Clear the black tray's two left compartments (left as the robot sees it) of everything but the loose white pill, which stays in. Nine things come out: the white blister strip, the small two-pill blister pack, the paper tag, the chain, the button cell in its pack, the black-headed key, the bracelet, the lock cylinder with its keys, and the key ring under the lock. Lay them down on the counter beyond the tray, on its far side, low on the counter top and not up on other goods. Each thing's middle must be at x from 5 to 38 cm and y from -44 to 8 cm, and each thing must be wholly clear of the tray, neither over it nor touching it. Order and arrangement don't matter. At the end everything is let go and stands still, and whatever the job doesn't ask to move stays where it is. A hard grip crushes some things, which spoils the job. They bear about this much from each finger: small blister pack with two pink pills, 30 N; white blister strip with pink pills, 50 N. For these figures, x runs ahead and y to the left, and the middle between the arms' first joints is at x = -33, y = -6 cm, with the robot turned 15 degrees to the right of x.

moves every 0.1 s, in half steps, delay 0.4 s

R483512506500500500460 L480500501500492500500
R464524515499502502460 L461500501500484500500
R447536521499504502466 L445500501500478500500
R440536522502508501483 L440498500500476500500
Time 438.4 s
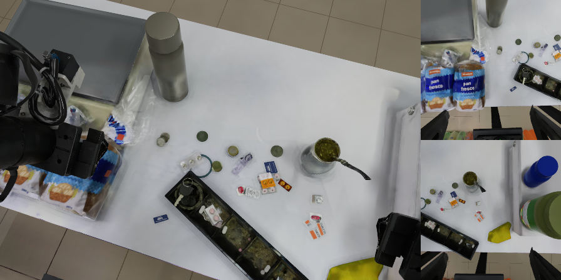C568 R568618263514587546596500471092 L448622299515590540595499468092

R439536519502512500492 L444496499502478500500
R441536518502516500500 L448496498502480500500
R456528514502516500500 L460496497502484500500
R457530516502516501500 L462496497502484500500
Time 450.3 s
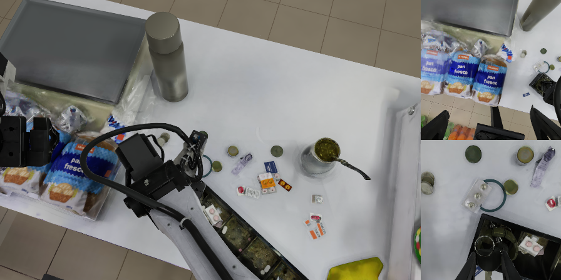C568 R486678296513594532590502457027 L429622300504590543600498495092

R540486573511494493500
R540482583513494493500
R543478586515496494500
R548480589517496492500
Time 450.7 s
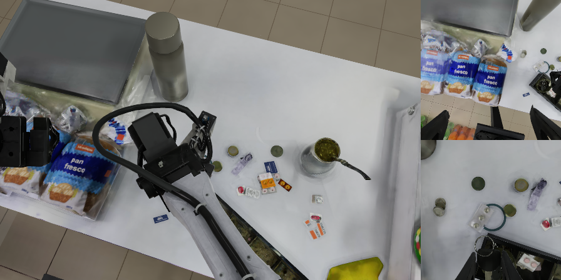C568 R492675306514592537590504457027 L429622300504590543600498495092

R550482591517494492500
R548482591514494491500
R554482590514496491500
R555480594514496491500
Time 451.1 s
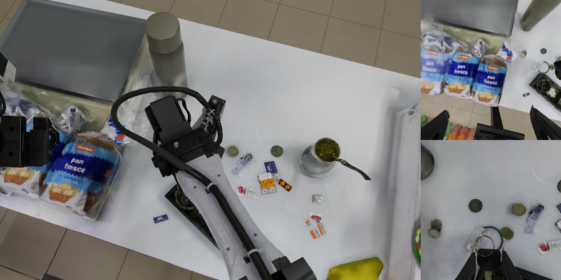C568 R497676316516590541591502458027 L429622300504590543600498495092

R552480591514496491500
R552484591516494490500
R553490592516494490500
R551492587515496492500
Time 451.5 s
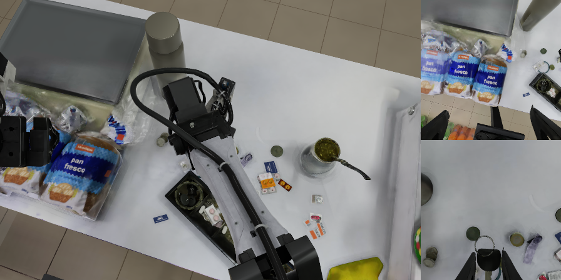C568 R504677328519587545591501460027 L429622300504590543600498495092

R544510582513496493500
R536522576513496495500
R528528567511496495500
R524514548509498496500
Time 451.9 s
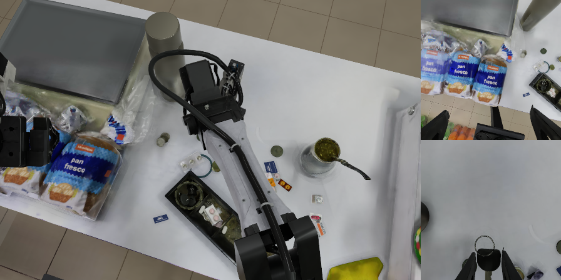C568 R511680342521584550592500461027 L429622300504590543600498495092

R519508539508498498500
R516500535508500498500
R516502533508500498500
R517506529508500498500
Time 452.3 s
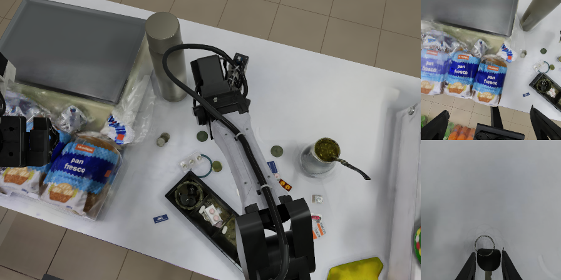C568 R513689348522583551593499462027 L429622300504590543600498495092

R519502526508500498500
R520498524506500499500
R520502522
R520504522
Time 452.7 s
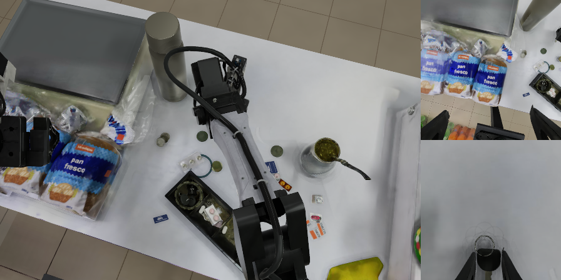C568 R512692350522583552593499463027 L429622300504590543600498495092

R520510522
R519510520
R519506518
R520502516
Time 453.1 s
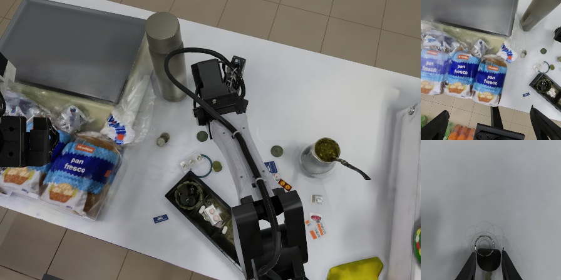C568 R512694352522582553593499463027 L429622300504590543600498495092

R520500516
R518500516
R520500516
R520500516
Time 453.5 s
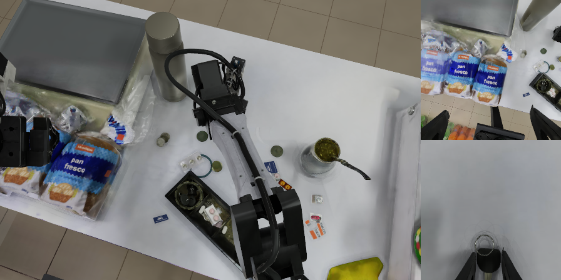C568 R512695352522582553593499463027 L429622300504590543600498495092

R520500516
R520500516
R520500516
R520498516
R520500516
R517498512
R513496511
R511496512
R511496512
R511496512
